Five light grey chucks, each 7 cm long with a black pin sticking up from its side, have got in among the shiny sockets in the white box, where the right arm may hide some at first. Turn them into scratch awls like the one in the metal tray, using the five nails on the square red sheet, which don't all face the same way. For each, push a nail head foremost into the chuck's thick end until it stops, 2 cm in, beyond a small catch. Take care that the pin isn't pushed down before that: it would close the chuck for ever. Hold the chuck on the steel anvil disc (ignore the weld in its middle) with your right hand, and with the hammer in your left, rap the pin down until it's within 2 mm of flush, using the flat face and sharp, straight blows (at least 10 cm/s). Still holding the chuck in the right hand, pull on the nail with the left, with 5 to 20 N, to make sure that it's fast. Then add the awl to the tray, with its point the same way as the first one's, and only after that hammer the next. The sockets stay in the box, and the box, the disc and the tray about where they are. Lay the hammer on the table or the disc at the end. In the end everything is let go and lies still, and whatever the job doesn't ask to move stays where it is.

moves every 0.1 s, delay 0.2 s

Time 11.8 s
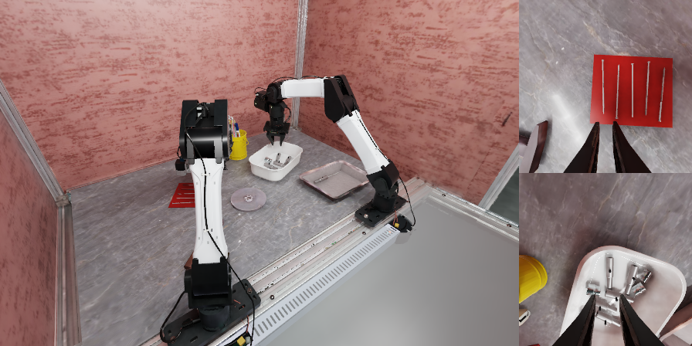C533 R520619489506597523597500476034 L446627414451587504493492599020

L475508496
L481509497
L489510499
L493512500
L496513499
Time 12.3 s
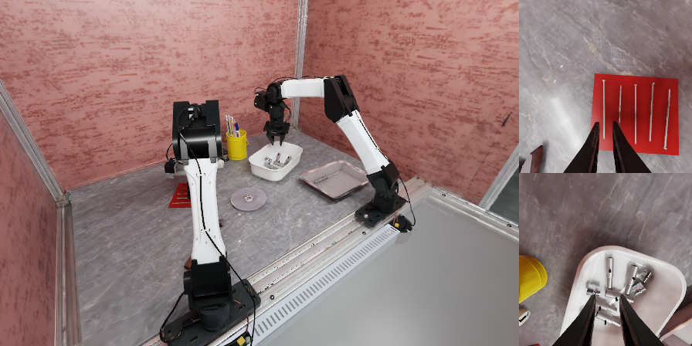C533 R520619489506597523597500476034 L438630412449586503493492599020

L496515498
L496514496498501500500
L497512496
L497509497
L496506497
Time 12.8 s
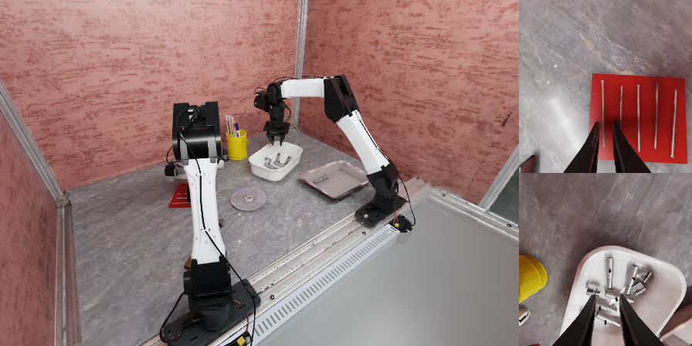C533 R520619489506597523597500476034 L438633412449586503494493600020

L496505497
L496505497
L496505497
L497505497
L498503498
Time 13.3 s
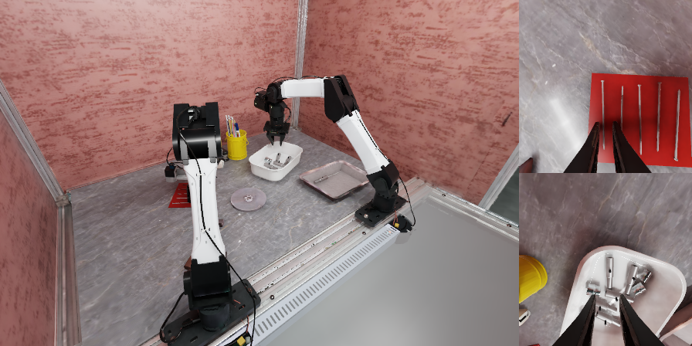C533 R520619490506597523597500476034 L438634412449586503494493600020

hold
hold
hold
hold
hold
